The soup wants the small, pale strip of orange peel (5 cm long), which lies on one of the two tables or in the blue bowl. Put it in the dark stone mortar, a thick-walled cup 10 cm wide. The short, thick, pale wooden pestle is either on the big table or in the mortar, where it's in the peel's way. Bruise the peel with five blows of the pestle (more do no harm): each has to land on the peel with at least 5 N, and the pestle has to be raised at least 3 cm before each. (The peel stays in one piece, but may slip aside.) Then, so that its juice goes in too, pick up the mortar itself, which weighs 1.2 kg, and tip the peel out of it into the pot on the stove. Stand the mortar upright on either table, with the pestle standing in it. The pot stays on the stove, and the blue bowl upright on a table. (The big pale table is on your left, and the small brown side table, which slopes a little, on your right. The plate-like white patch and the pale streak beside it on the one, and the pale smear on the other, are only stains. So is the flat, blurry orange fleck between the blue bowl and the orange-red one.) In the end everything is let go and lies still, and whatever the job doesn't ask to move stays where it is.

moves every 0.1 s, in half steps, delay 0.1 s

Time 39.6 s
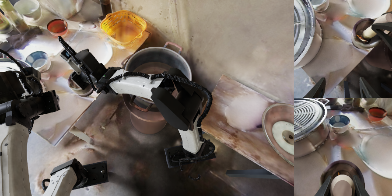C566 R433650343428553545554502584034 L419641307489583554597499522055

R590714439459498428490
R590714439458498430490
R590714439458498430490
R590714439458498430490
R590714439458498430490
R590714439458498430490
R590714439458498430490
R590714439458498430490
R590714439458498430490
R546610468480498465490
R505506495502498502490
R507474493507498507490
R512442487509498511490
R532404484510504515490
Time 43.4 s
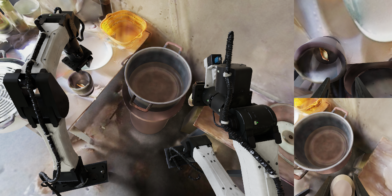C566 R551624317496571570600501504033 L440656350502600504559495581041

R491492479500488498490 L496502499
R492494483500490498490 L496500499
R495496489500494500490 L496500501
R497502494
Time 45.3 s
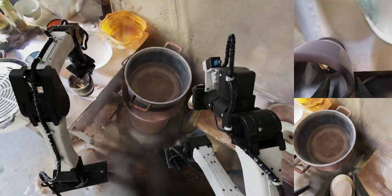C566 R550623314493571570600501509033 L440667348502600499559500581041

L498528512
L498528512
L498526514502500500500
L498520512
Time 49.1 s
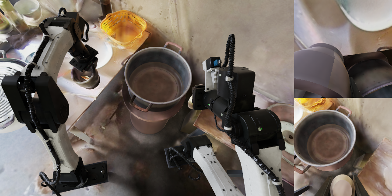C566 R550623314493571570600501509033 L450654351514598513557481580021

L546356502543500481490
L559342510554500475490
L547354512549498478490
L541360513547500482490
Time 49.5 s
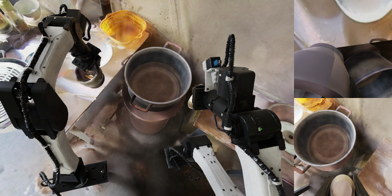C566 R550623314493571570600501509033 L455650349519597518555474580021

L562334516558502473490
L556342517556502475490
L548344516553502477490
L538352517549502480490
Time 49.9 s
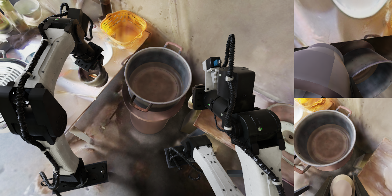C566 R550623314493571570600501509033 L459646349523595523553468579021

L558338521558502473490
L552342521558502475490
L550344520557504477490
L542346519553504479490
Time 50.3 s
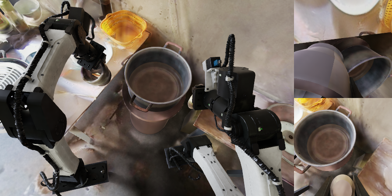C566 R550623314493571570600501509033 L463644349525593527551464578021

L530354520551504480490
L526360519549502482490
L526360519549504482490
L554338521560504473490
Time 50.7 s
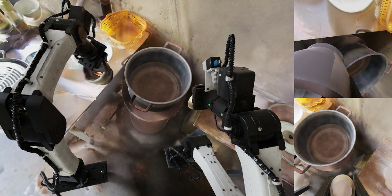C566 R550623314493571570600501509033 L464642349527592530550460577021

L550352518555504477490
L570364521558504473490
L580386524554504469490
L567412525548502472490
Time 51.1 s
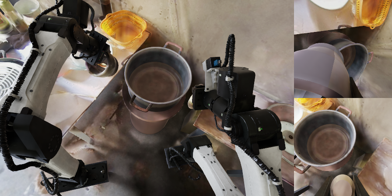C566 R550623314493571570600501509033 L471629350535582544546444568021

L574412536554500469490
L581400545565500466490
L592384556578498459490
L572372555573500465490
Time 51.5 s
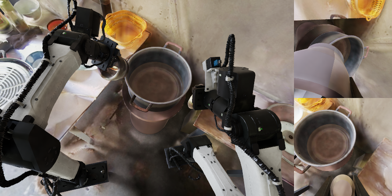C566 R550623314493571570600501509033 L481633349542577549540436566021

L545364556568498472490
L519358553561498478490
L508360547559498481490
L534364549568498474490
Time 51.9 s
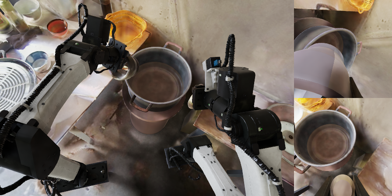C566 R550623314493571570600501509033 L489633351547569554536428560021

L562368552577498467490
L556372551573498469490
L577370558577498465490
L557364556571498469490
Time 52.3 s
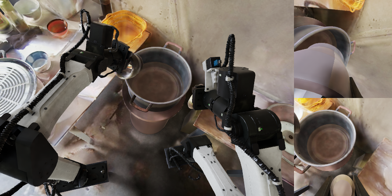C566 R550623314493571570600501509033 L494634352550561561531421553021

L537362555566496472490
L519362553559494477490
L512368550557494479490
L537372555568494472490
